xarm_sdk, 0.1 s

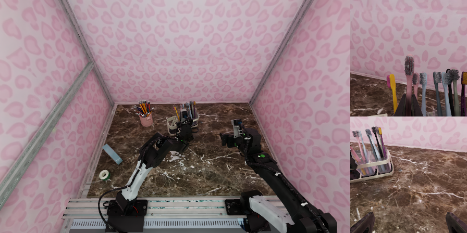R 327 -243 204, 86 18 -48, 20 -98 0, 92. L 506 14 170, 97 21 13, 21 -98 6, 7. Camera -112 51 889, 63 0 -77, 0 -100 -1
right.set_servo_cartesian([327.5, -243.2, 203.8, -179.5, -61.3, 11.0])
right.set_gripper_position(844)
left.set_servo_cartesian([505.9, 14.5, 170.1, 25.3, -81.9, 166.8])
left.set_gripper_position(62)

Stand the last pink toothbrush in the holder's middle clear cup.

right.set_servo_cartesian([327.5, -243.1, 203.7, -179.5, -61.3, 11.0])
right.set_gripper_position(850)
left.set_servo_cartesian([503.8, 12.0, 157.3, 20.4, -82.2, 170.3])
left.set_gripper_position(0)
